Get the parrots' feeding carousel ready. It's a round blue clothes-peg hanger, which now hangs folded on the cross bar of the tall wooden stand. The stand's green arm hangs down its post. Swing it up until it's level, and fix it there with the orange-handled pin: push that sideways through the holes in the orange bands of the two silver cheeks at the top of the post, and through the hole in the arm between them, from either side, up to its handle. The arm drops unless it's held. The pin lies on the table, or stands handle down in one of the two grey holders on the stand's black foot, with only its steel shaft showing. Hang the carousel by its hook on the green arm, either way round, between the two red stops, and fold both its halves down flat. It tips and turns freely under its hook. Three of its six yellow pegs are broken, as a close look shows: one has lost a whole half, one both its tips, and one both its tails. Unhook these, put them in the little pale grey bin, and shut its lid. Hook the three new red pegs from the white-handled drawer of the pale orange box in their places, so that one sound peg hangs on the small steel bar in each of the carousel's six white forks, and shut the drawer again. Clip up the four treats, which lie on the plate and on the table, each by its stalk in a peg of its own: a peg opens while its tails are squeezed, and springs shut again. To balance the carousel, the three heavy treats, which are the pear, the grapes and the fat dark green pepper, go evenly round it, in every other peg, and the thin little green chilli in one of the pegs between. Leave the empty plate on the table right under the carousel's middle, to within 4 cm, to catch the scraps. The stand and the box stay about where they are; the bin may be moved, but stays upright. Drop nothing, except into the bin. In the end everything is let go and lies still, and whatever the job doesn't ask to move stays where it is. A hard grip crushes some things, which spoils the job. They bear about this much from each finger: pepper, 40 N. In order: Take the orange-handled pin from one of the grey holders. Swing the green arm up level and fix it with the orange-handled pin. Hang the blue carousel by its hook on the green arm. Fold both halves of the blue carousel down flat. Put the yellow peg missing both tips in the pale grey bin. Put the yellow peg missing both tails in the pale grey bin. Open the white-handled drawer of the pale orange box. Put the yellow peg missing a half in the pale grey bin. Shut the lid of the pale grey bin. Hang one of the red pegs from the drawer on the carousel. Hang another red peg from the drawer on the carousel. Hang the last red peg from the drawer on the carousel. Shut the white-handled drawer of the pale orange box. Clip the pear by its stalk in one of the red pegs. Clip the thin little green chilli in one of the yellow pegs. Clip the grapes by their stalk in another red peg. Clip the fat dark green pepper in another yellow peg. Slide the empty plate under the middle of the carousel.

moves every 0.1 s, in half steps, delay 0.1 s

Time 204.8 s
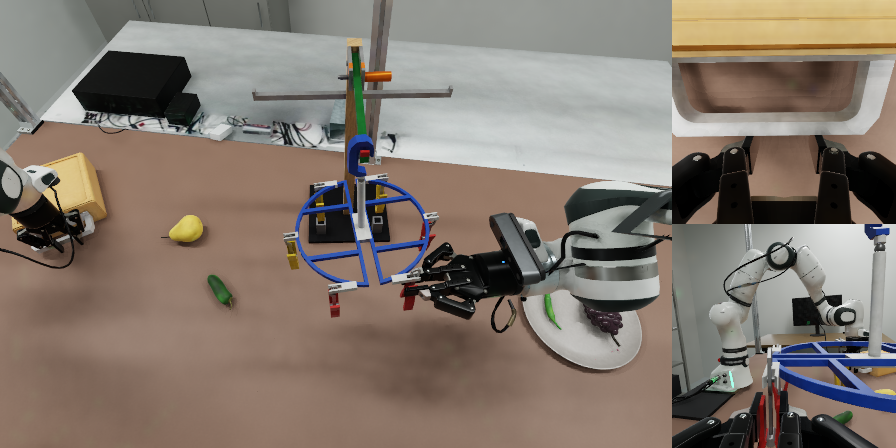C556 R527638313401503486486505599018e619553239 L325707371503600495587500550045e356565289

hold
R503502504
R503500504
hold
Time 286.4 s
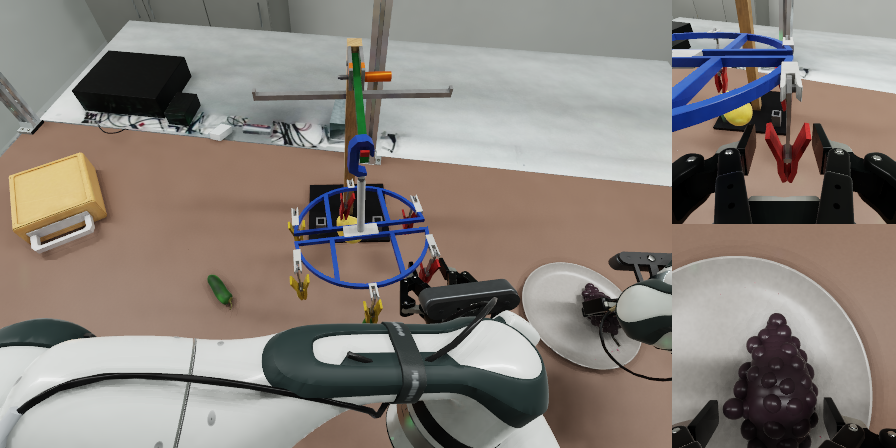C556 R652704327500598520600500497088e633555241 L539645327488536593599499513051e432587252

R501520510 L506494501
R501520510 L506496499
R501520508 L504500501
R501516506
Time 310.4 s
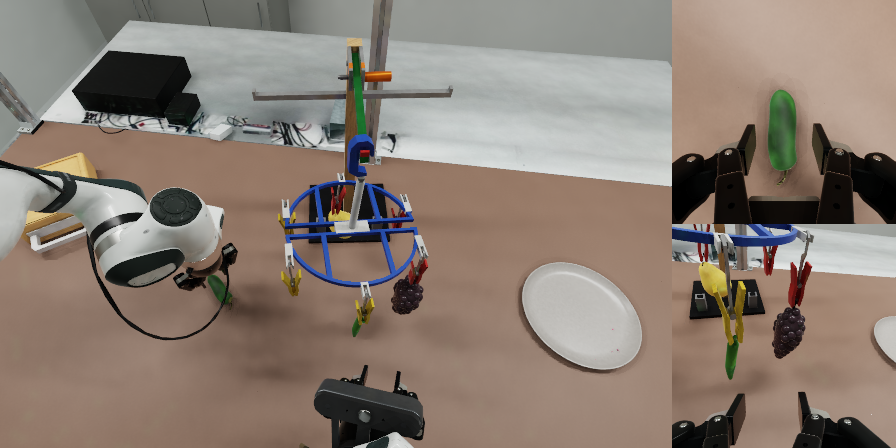C556 R516654285523559577597488481048e597545209 L426697344485598515577501564051e383552267

R336452583537452517500
R332454587535452519500 L501498496
R358474596526460517500 L501498494
R379494603518470514500 L499498494
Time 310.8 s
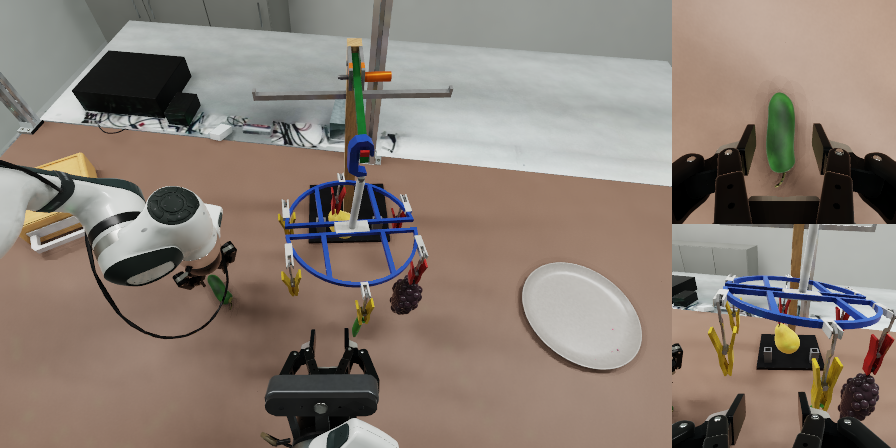C556 R495642297498540592600495504048e593548214 L426697345486598515576501565051e383552268

R416514576507482509500 L497498496
R442524546499490508500 L497498496
R458526518495494507500 L497498496
R466520505495494507500 L497500496
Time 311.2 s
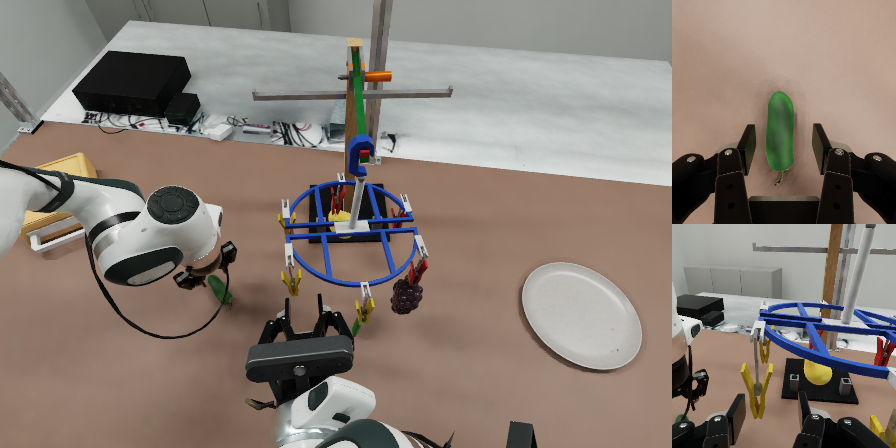C556 R487640308490533594599497512048e589551219 L426697345487598515576500565051e383552268

R472516500497496506500 L497500496
R474516502497496506500
R478516501497498505500
R484516502
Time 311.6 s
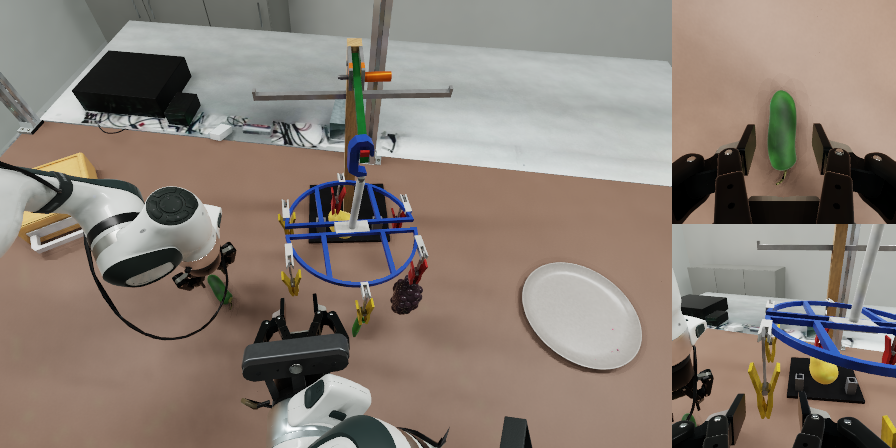C556 R484641308488534593599498514048e588552220 L426697344486598515576500565051e382552267

R490510501
R494504501
hold
R504496499
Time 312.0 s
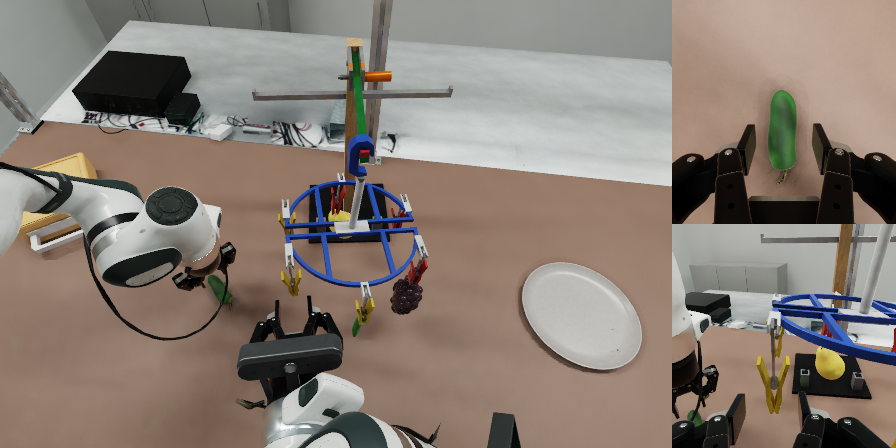C556 R482643309487535593599499514048e587553222 L426697344487598515576500565051e382552267

R504496499
R506496499
R504496499
R504496499
R504496497
R504496497
R504496497
R502496516 L500514498
R500494532 L499530496
R498494547 L499544496
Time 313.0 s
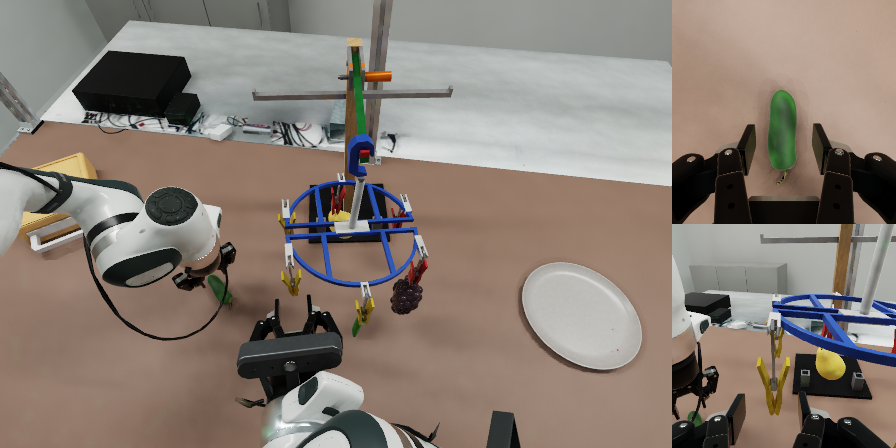C556 R482643309487535593599500514048e587553222 L426697344487598515576500565051e382552267

R493496555 L500556498
R486502560 L500564502
R482510561 L503568506
R482514547 L503554508
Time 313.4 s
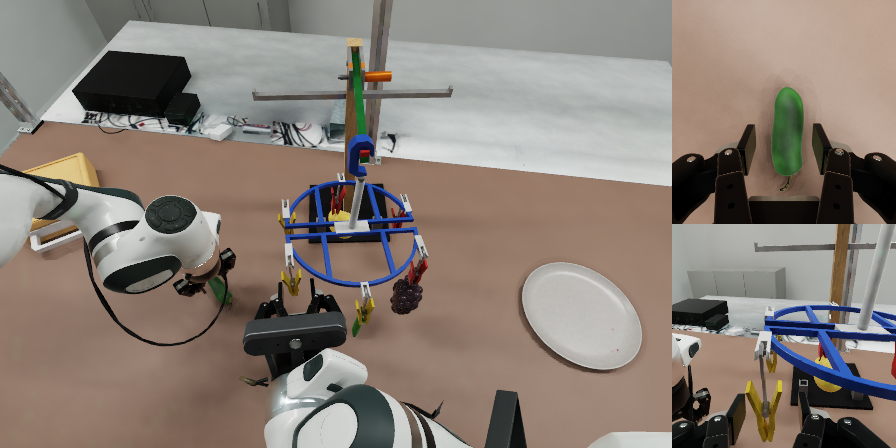C556 R483640316487534593599501513048e588554224 L425702343488598514575500566051e384553269

R482518533 L503540510503504504500
R485516520 L506524513503504504500
R485512512 L506516515505504503500
R487510512 L506514517505504503500
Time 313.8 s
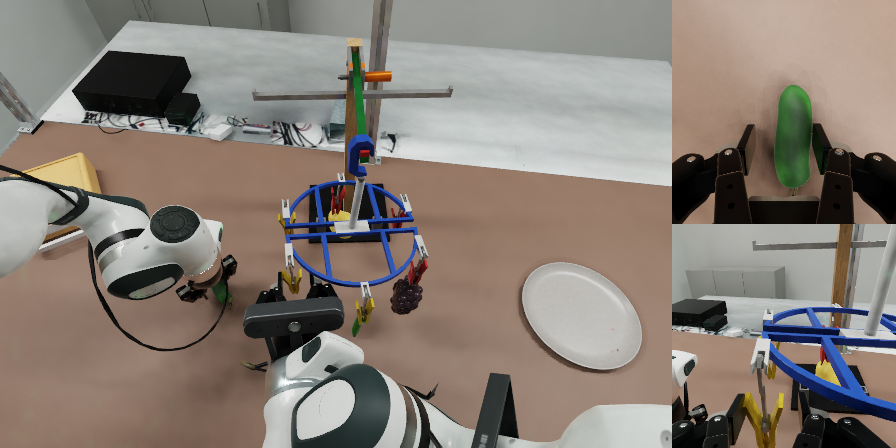C556 R483641320487534593599501513048e587555227 L425707342488598514575500566051e385555272

R487510512 L506514517505504503500
R487510512 L504516516
R489510510 L504516516
R489512510 L504516514
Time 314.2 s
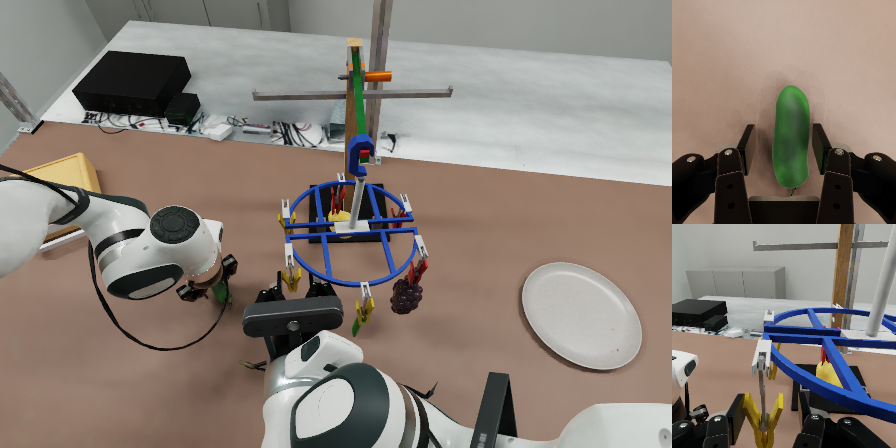C556 R482641320487534593599501513048e587555227 L425707342488598514576500565051e385555272

R489512510 L504516514
R489512510 L506516513
R491510509 L506514511
R493508507 L506512511
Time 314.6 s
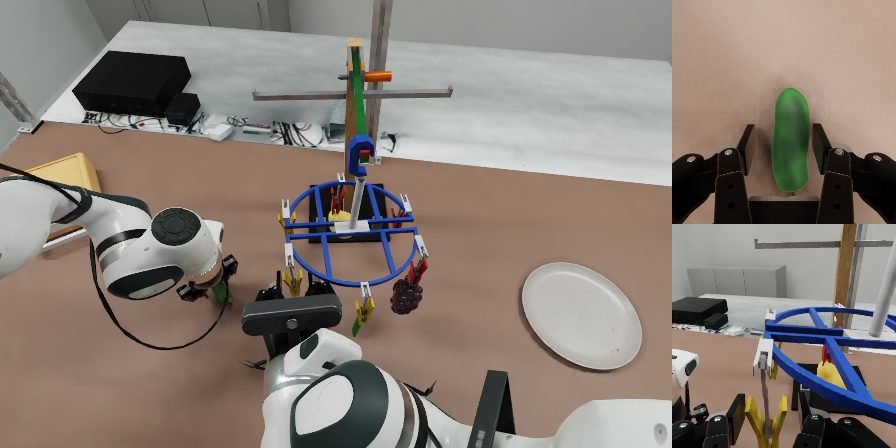C556 R482642321487535593599500514048e586556227 L425708343487598515576500565051e386556272

R494504501 L503506508
R495500497 L501502506
R497496496
R499496496 L498496498
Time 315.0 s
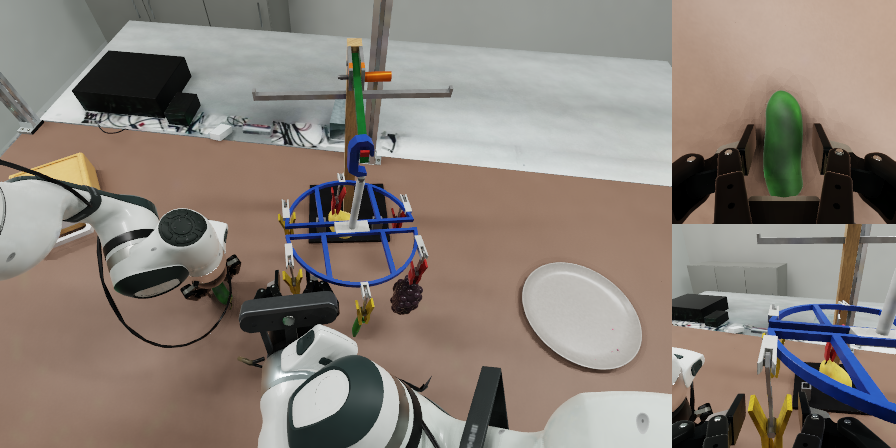C556 R481643322487535593599499514048e585557228 L426710344487598516577500564051e387557274

R504496499 L497494496
R506496501 L499496496
R506496501 L499496496
R504496499 L499496496
R504496497 L499496496
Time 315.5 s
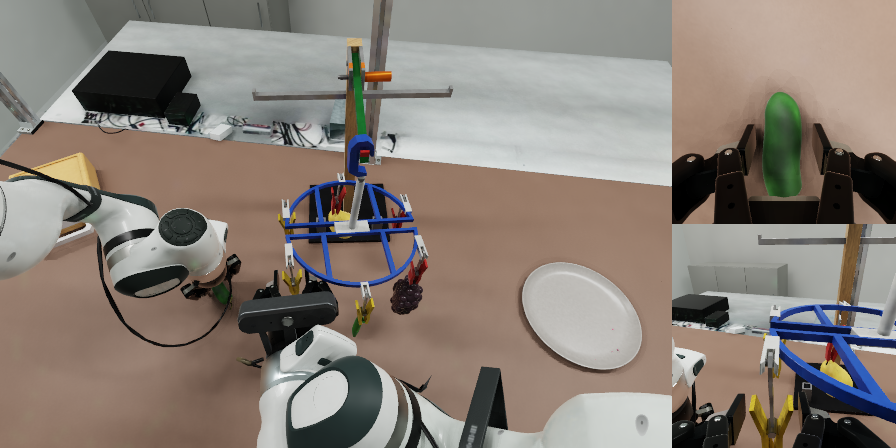C556 R480643322487535593599499514048e585557228 L426710344487598516577500564051e387557274

R504496497 L499496496
R504496497 L497496496
R504496497500500502460 L497496496500500500460
R504496497500500502460 L497496496500498500460
R504496497500500502460 L497496496500498500460
R504498497500500502469 L497496496500500500467
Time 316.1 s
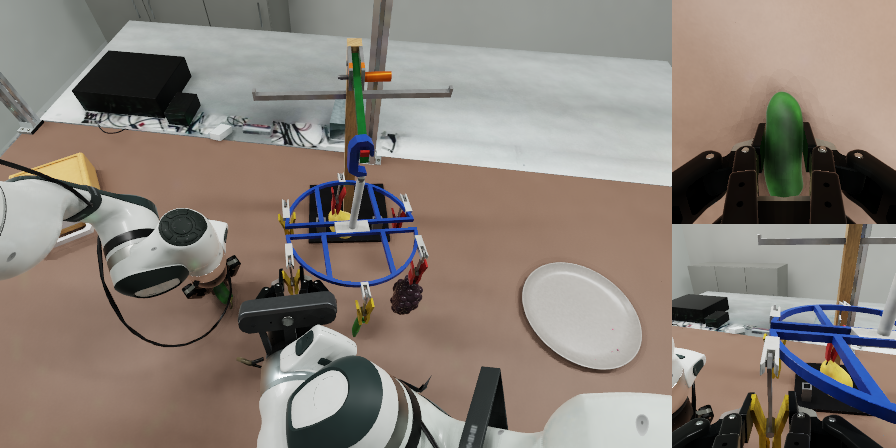C556 R480643322487535593599499514025e585557228 L426709344487598516576500565032e387557274

R504498497500500500482 L497496496500500500468
R504500497500500500482 L497496496498500500468
R504500497500500500482 L497496496498500500468
R504502497 L497498496
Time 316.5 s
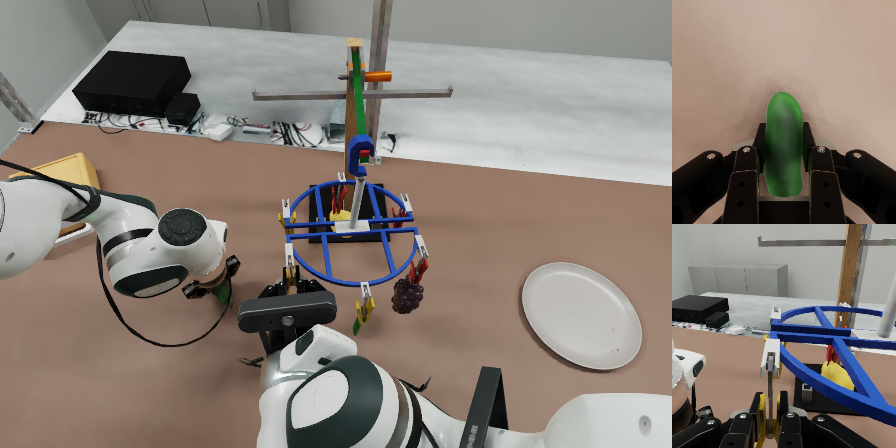C556 R480642322487535593599499514018e585557228 L426709344487598516576500565032e387557274

R504502497
hold
hold
hold
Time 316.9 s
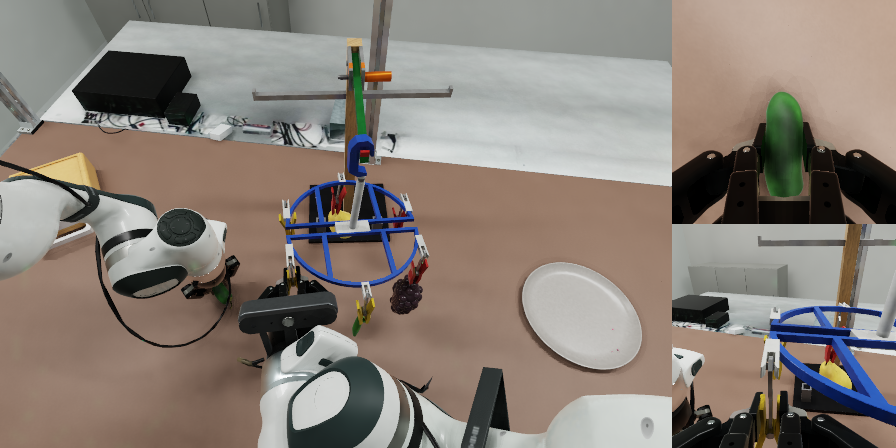C556 R481642322487535593599499514018e585556228 L426709344487598516576500565032e387557274

hold
hold
hold
L504452499
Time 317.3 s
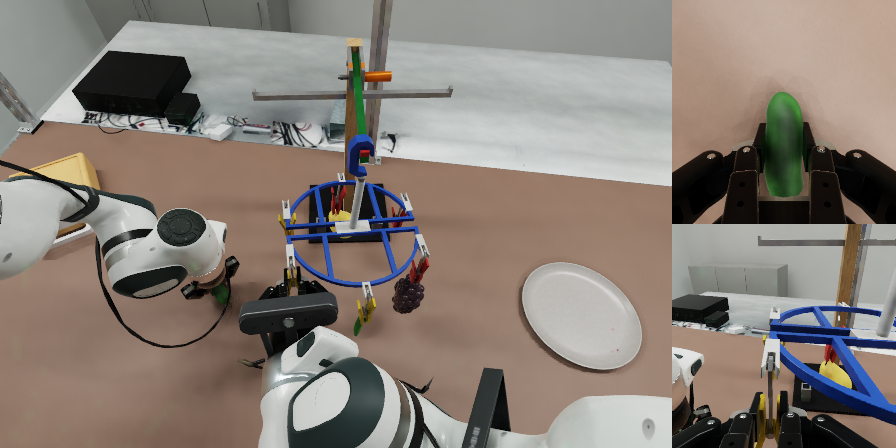C556 R481642322487535593599499514018e585556228 L425709343486598516576500565032e386556273

L504404499
L522370487492496489490
L539352473485490482490
L549370457478486473490
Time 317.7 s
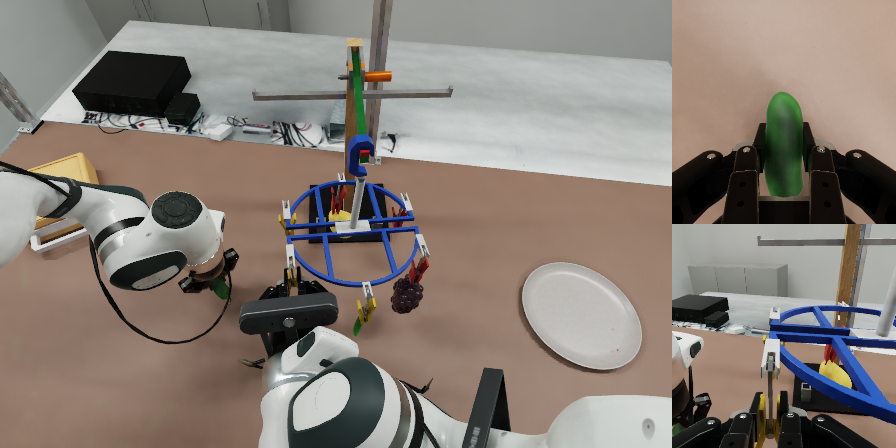C556 R481642322487535593599499514018e585556228 L428698343489599511575501566032e383552268

L554398448476484469490
L554430450473482465490
L552454455471480466490
L549470463469478466490
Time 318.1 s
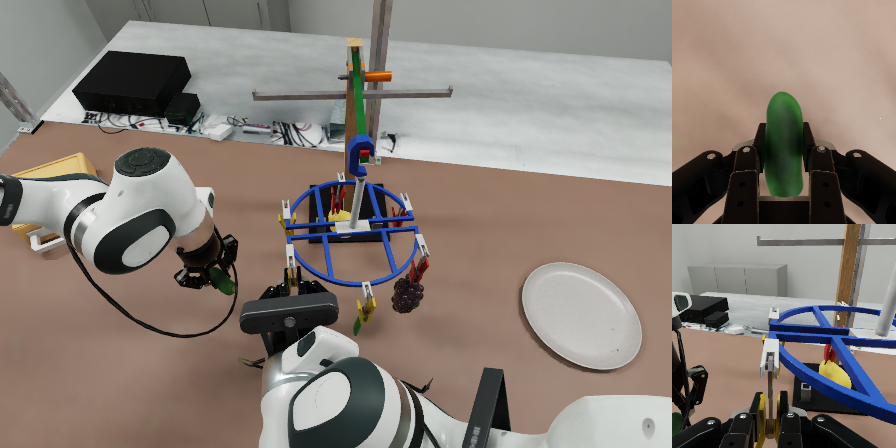C556 R481642322487535593599499514018e585556228 L438680334506600497569498573032e377546257

L546476469469478466490
L547480475469478464490
L550482479469478464490
L548486483469478464490
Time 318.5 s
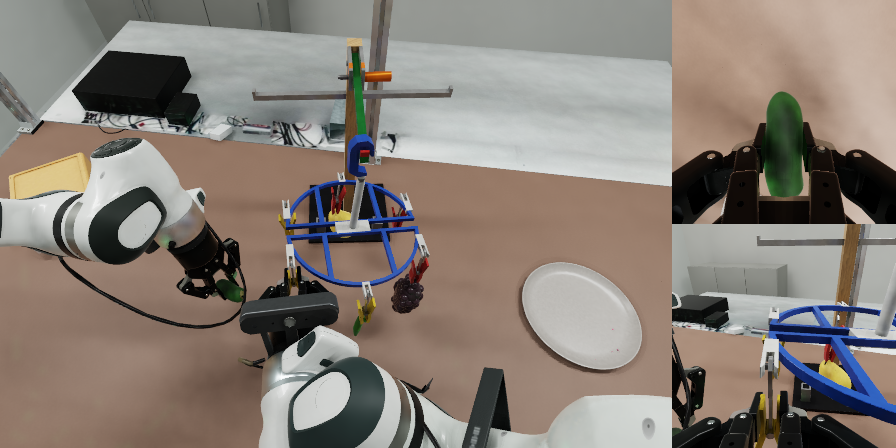C556 R481642322487535593599499514018e585556228 L445677326526595481560499580032e375545256

L546490486469478466490
L547496490469478466490
L545506492467476466490
L543516492467476464490
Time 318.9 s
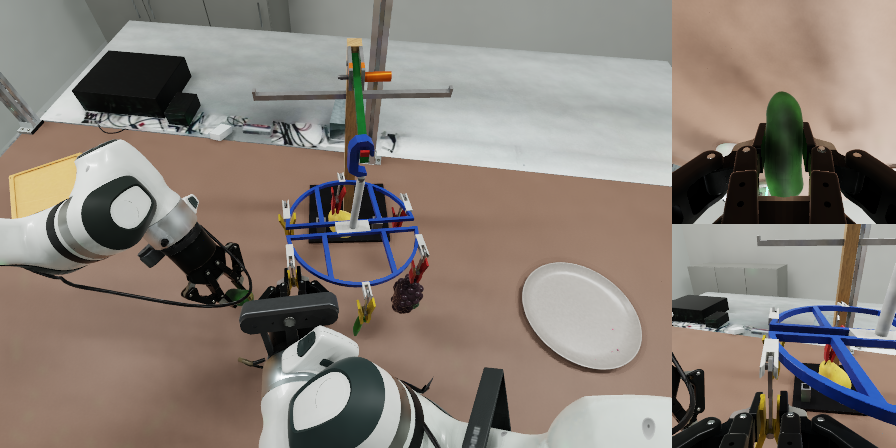C556 R481642322487535593599499514018e585556228 L452673321546583470551502586032e374545257

L541524492465476464490
L537532493465478464490
L535536493465478466490
L535538493465478466490
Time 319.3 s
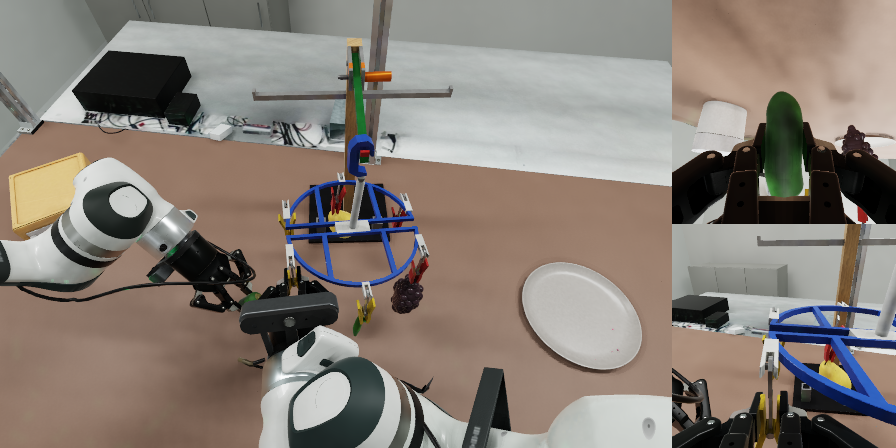C556 R481642322487535593599499514018e586556228 L458673317565566463542508590032e374548263

L533540491463476467490
L535542491463476467490
L535544489463478467490
L550544495466480470490
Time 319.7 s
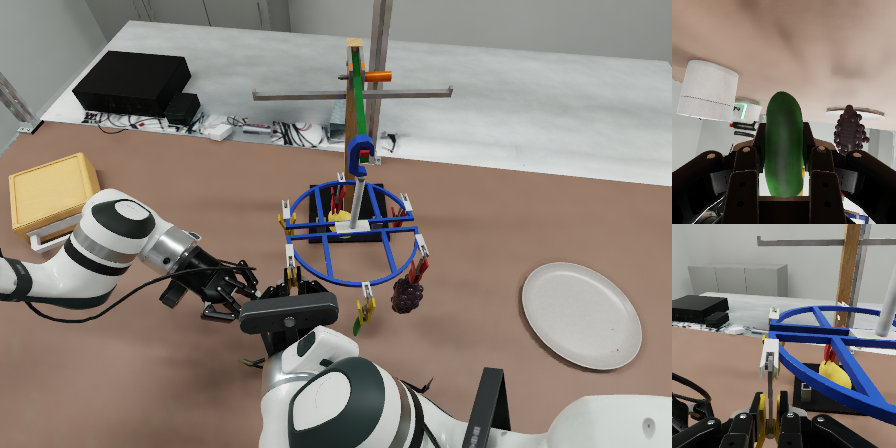C556 R481642322487535593599499514018e586556228 L464675313581545462535516592032e374552271

L566544499468482472490
L580536511477486483490
L590532522487492492490
L566526523492496499490
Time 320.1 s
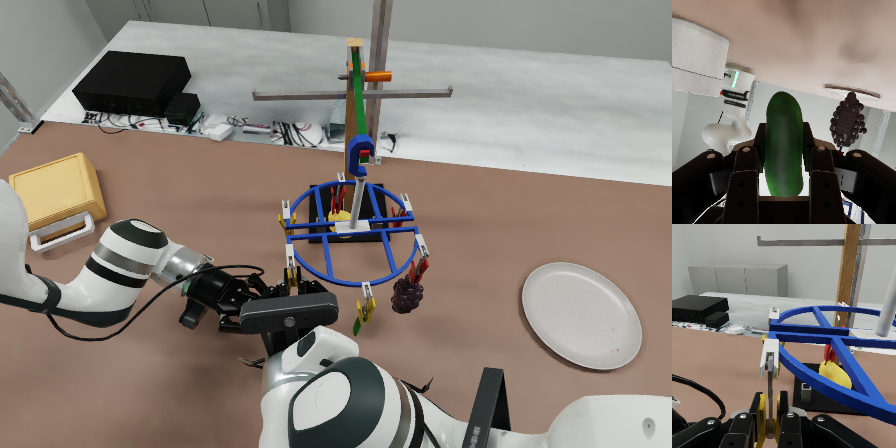C556 R481642322487535593599499514018e586556228 L473677311589528464530524592032e375558280

L541528523
L519532520495496507490
L506536517495496509490
L502536516495496509490
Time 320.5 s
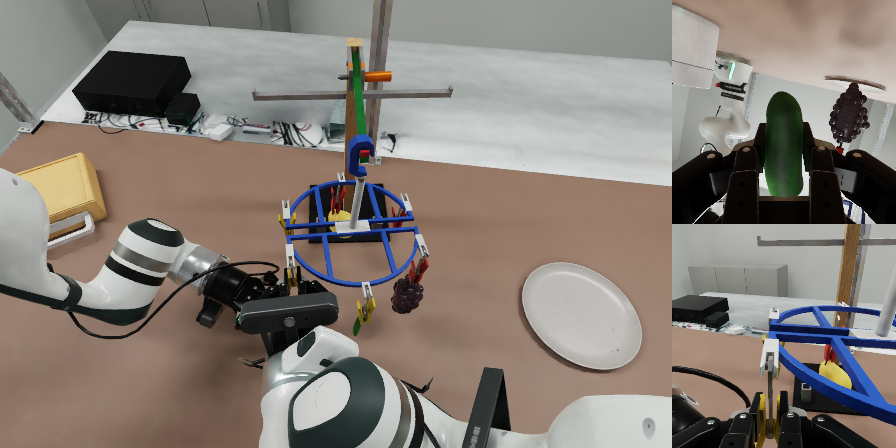C556 R481642322487535593599499514018e586556228 L480676312590525463532523592032e377561283

L502536516495496509490
L504532512495496507490
L505524507495498505490
L503514504
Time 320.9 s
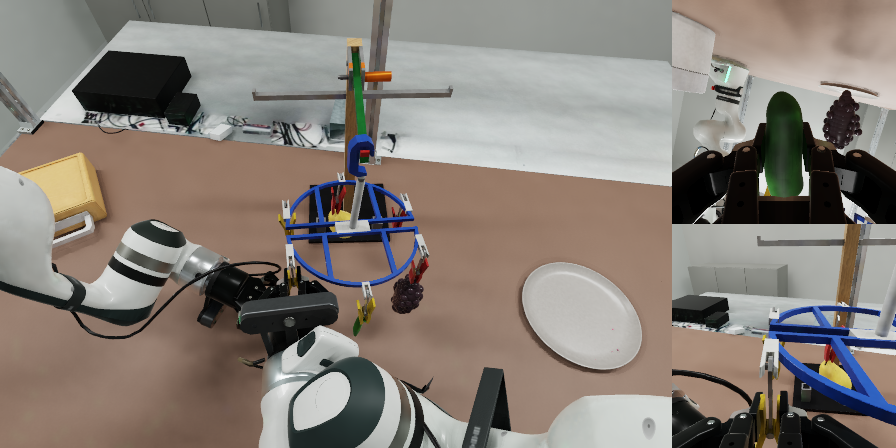C556 R481642322487535593599499514018e586556228 L480679313590527464529525592032e377562284

L501504504
hold
L496496501
L495496497
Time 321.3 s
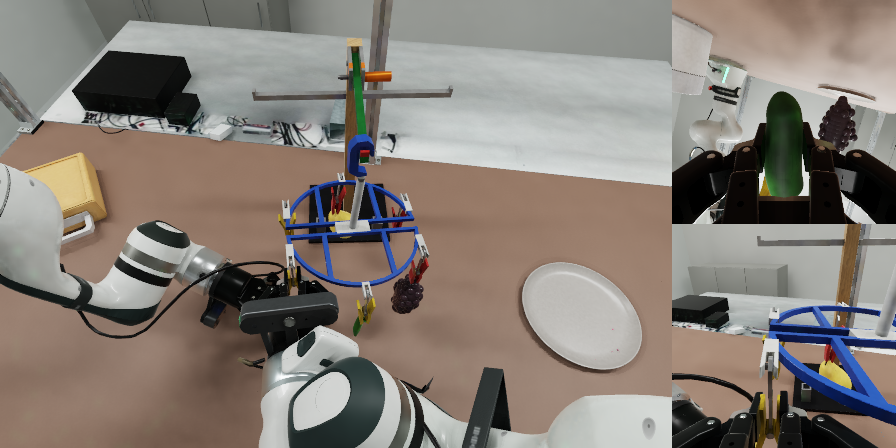C556 R481642322487535593599499514018e586556228 L480681314590527464529527592032e378564286

L495496495
L495496495
L495496495
L495496495
L495496495
L495496495
L495488495
L495482495
L495478495
L495476493
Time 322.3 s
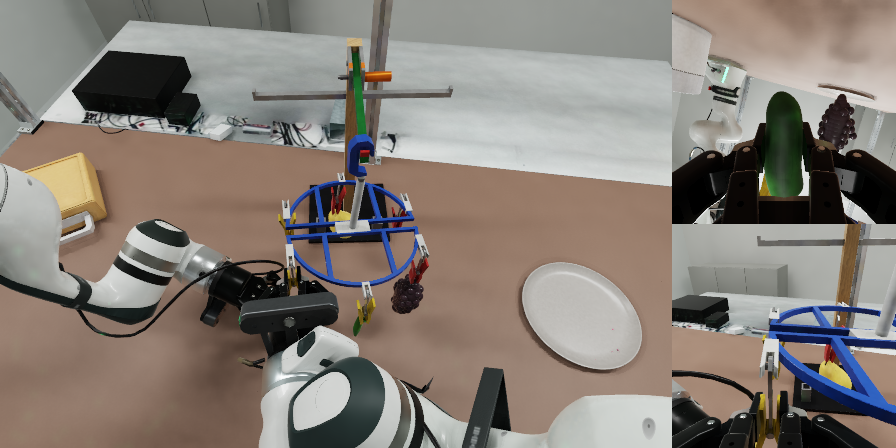C556 R481642322487535593599499514018e586556228 L480680315590527465528526592032e378563285

L497480490
L497486490
L497490490
L497494490
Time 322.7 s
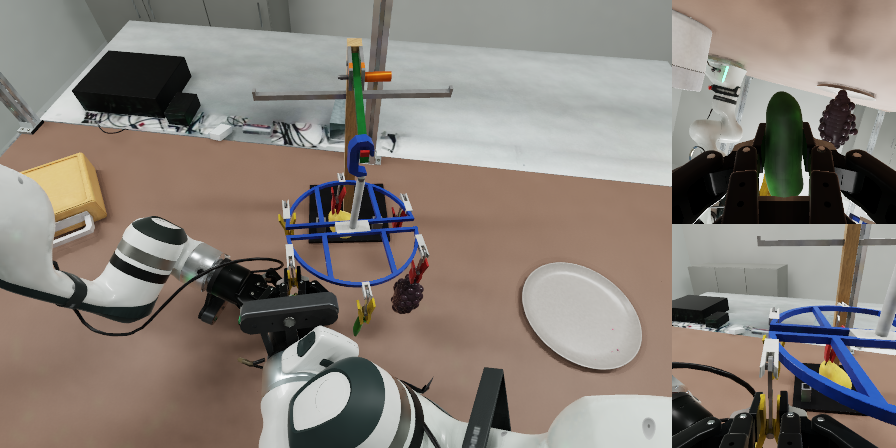C556 R481642322487535593599499514018e586556228 L480678315589528465528526592032e378562284

L497494492
L497494492
L497494494
L497494496
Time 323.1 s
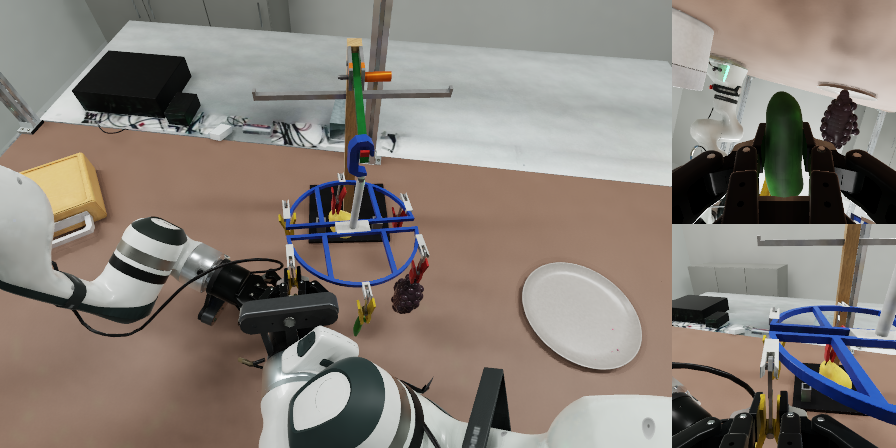C556 R481642322487535593599499514018e586556228 L480678314589527464529526592032e377561283

L498494498
L498496500
L498496500
hold
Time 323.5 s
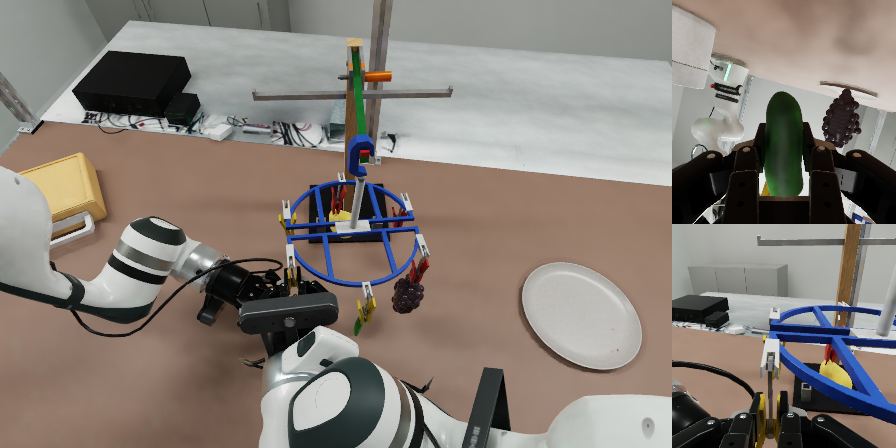C556 R481642322487535593599499514018e585556228 L480677314589527464529526592032e377561283

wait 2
L500492500
L500484500
L500478498
L500474498
L499474496
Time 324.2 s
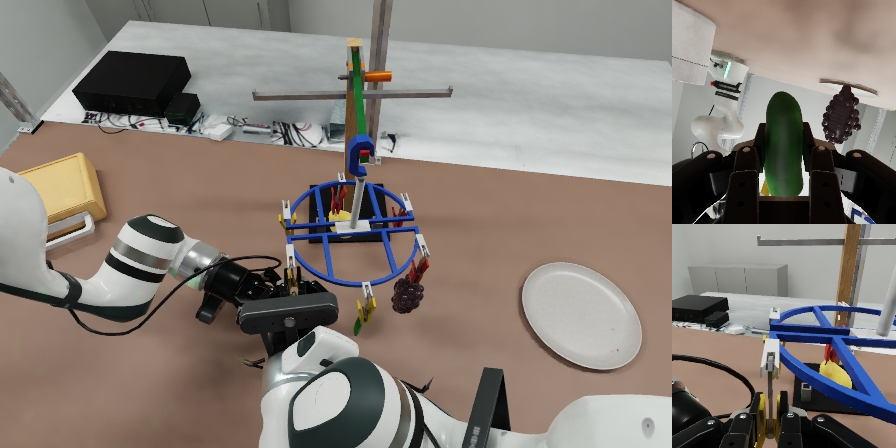C556 R481642322487535593599499514018e585556228 L480675314590527464529527592032e377560282

L499474496
L499482496
L500490498
L502496498
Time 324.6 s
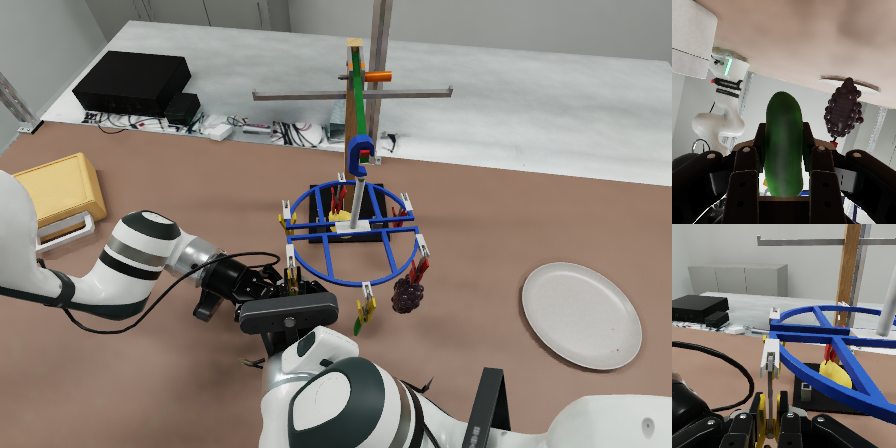C556 R481642322487535593599499514018e585556228 L480671314589527464529526592032e376558279

hold
hold
hold
hold
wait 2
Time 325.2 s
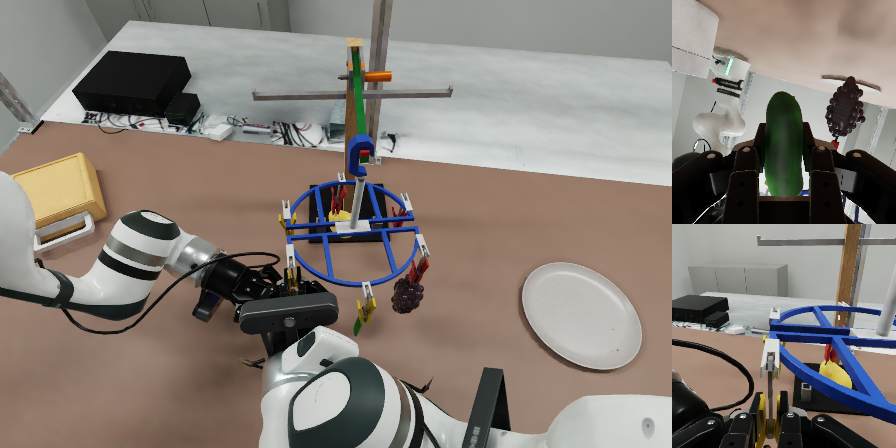C556 R481642322487535593599499514018e585556228 L480671314589527464529527592032e376558279

hold
R500500500500500500534
R498500500500500500534
R500500500500500500534
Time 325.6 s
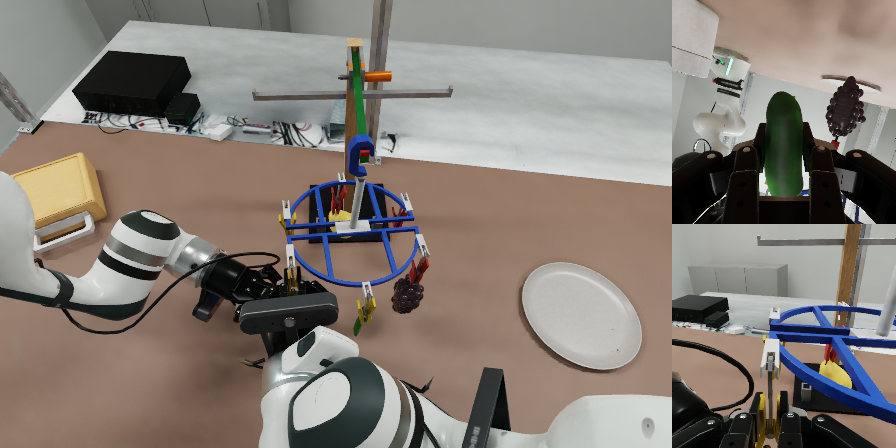C556 R481642322487535593599500514023e585556228 L480671313589527464529527592032e376558279

R500498502500500500523
R502498502500500500510 L499502504
L498502502
L500502502
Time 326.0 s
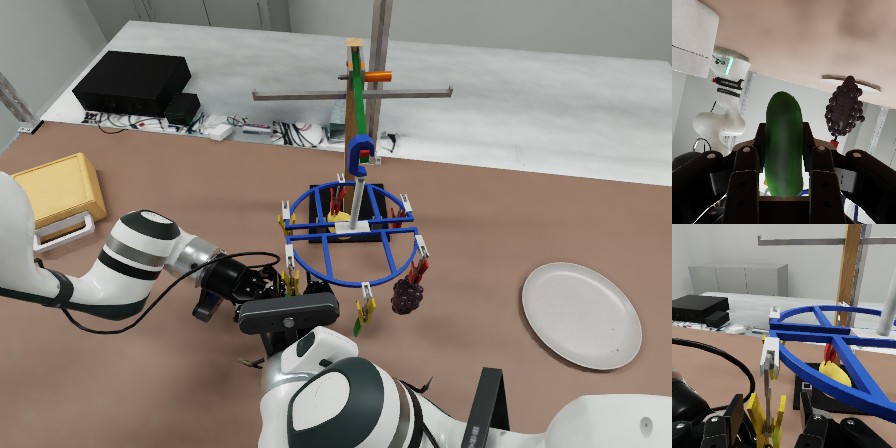C556 R481642322487535593599500514052e585556228 L480671314589527464529527592032e376557279

hold
hold
hold
hold
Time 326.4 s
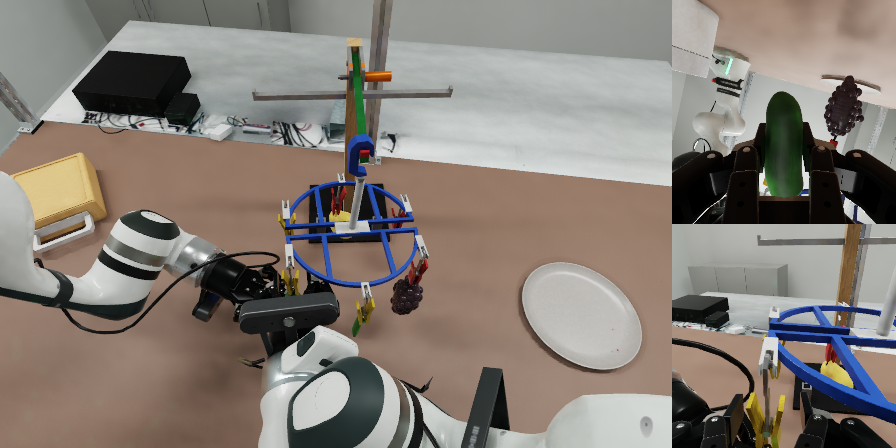C556 R481642322487535593599500514052e585556228 L480671314589527464529527592032e376557279

hold
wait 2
R504496481
R507494461
R510494442 L505508505
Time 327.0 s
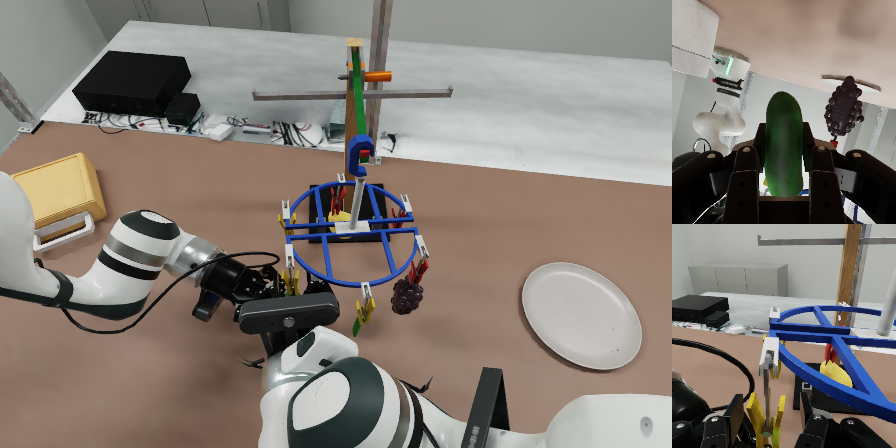C556 R480642321486535593599500515052e585556228 L480671314589527464529527592032e376558279

R518492427 L507514509
R527488420 L512520513
R533486417 L514524514
R534488439 L516528514
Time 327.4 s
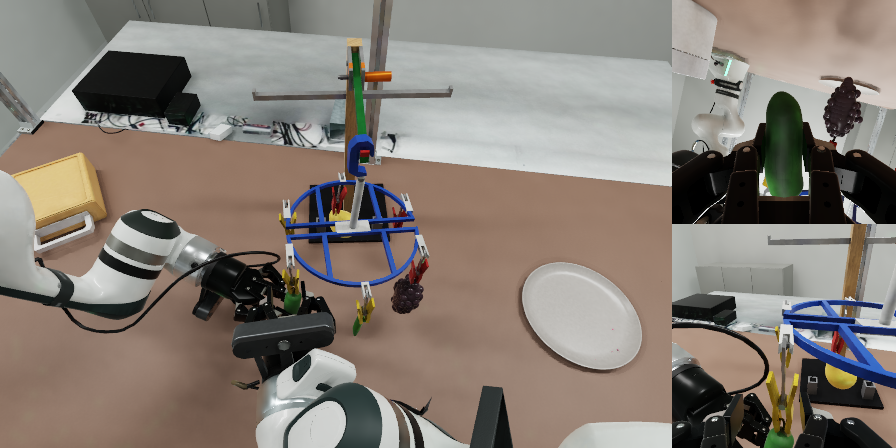C556 R479642313484535592599500517052e586555225 L480671314589528464529526592032e376558280

R533490459500506500500 L518530516
R531494478500508500500 L516524512
R528498486498508498500 L514520510
R524500487498506498500 L509514507
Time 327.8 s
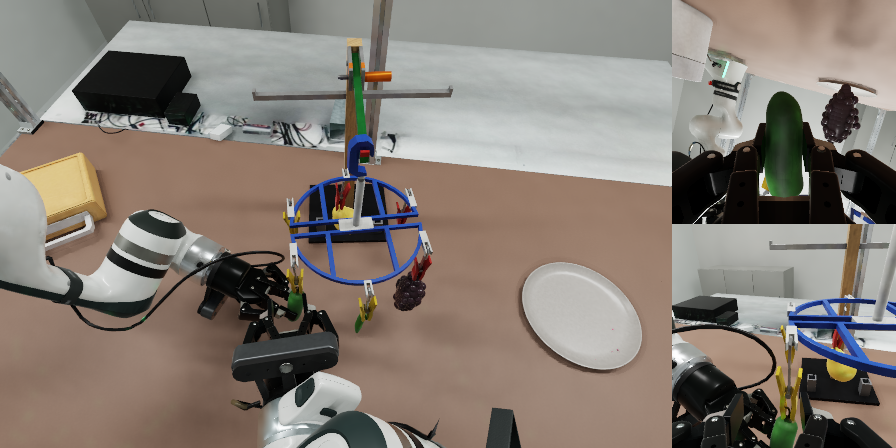C556 R480641309484533593599500517052e587553222 L481674316589528464529527592032e377560282

R522500487498506498500 L507510505
R520496487 L505510503
R515494490 L505508503
R509494495 L505508503
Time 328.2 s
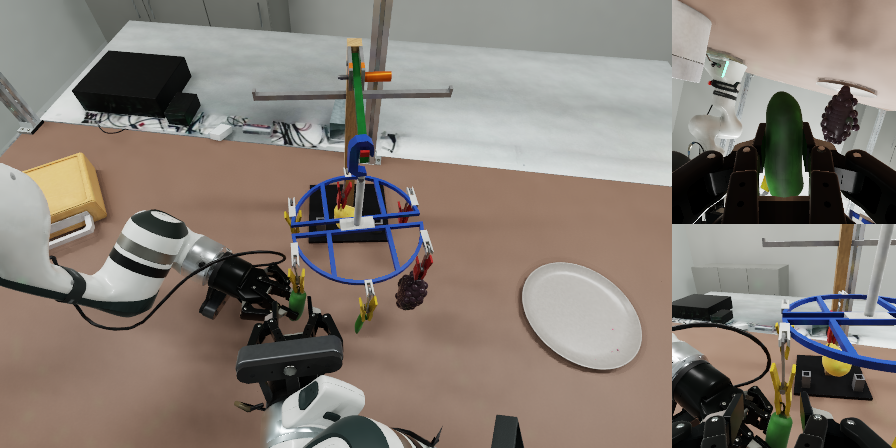C556 R482641307486535593599500514052e588552221 L482674316589527464529527592032e377561283

R504496499 L505508503
L502506502
R499504504 L500504502
R499504504
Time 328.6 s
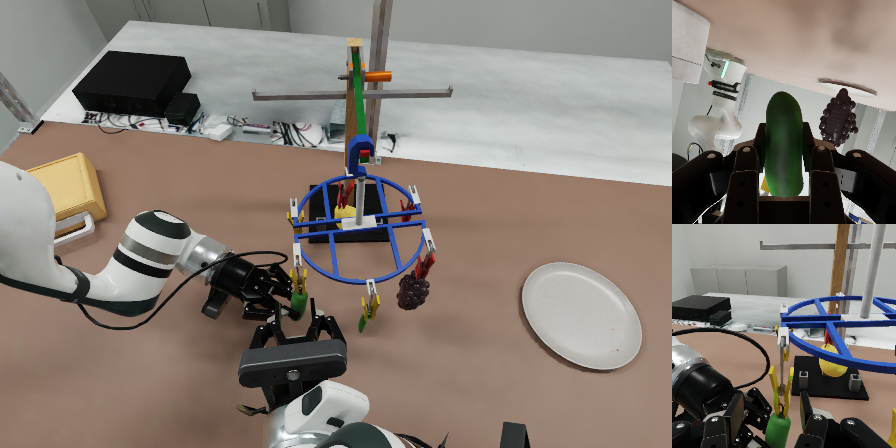C556 R483640306487534593599500514052e589551220 L482675317589527464529527592032e378562284

R496504503
R496504501
R494504501
R494504501
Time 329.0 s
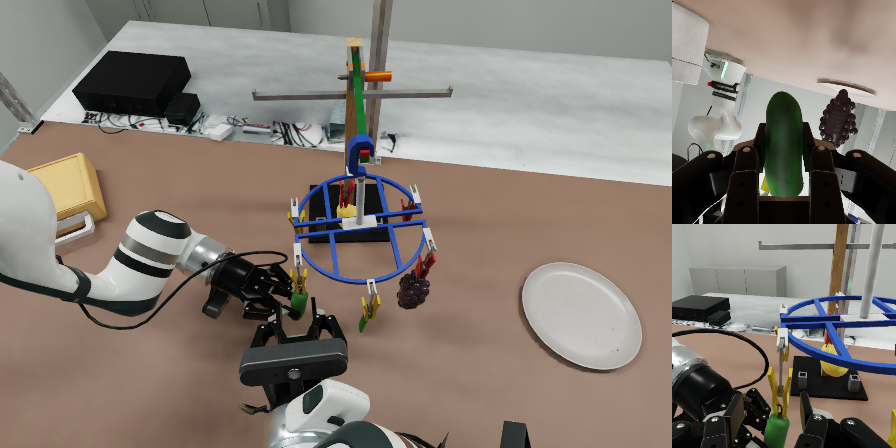C556 R484640307487534593599500514052e589551220 L482676317589527464529527592032e378562284

R496504501
R496504503
R496504503
R496504503
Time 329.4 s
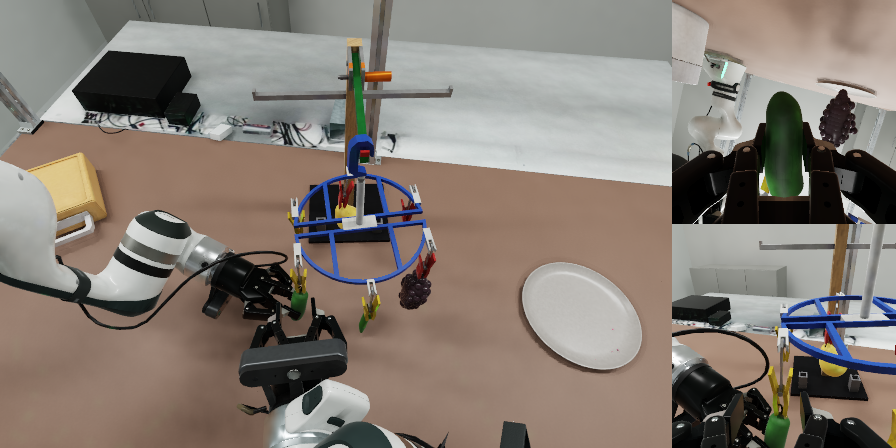C556 R484640307487534593599500514052e589551220 L482676317589527464529526592032e378562284

R496504501
R496504501
R496504501
R496502501
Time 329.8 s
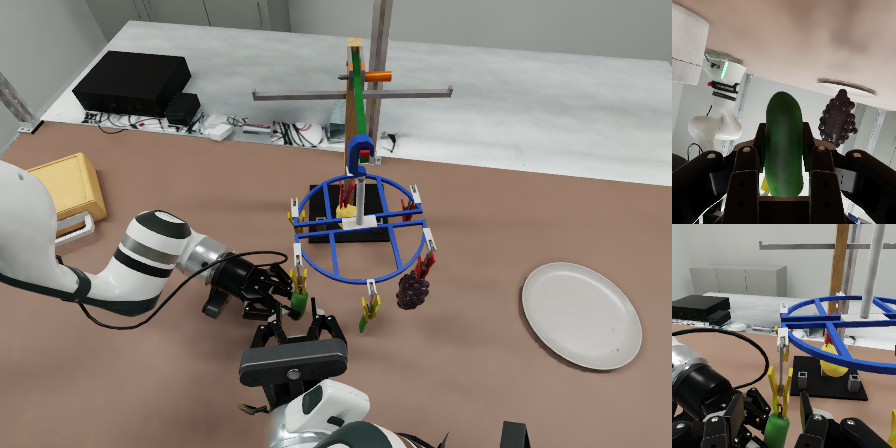C556 R484641307487534593599499514052e588551220 L482676317589527464529526592032e378562284

R496502501
R496500501
R494498501
R494498501
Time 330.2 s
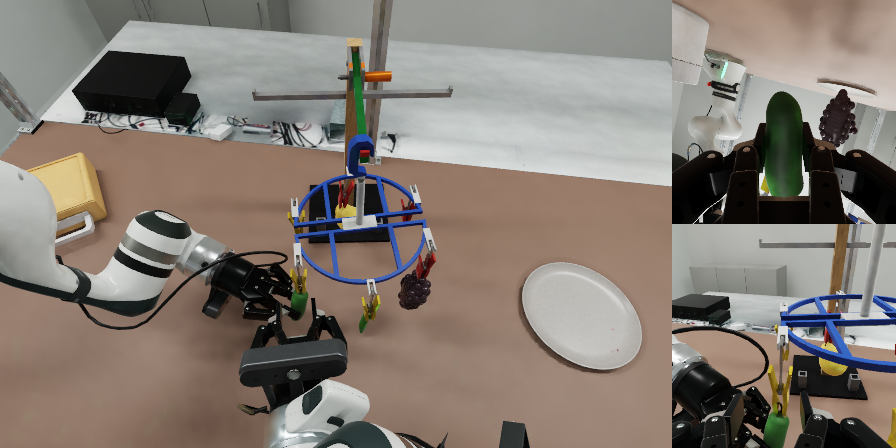C556 R484641307487534593599499514052e588552220 L482676317589527464529526592032e378562284

R496498501
hold
hold
hold
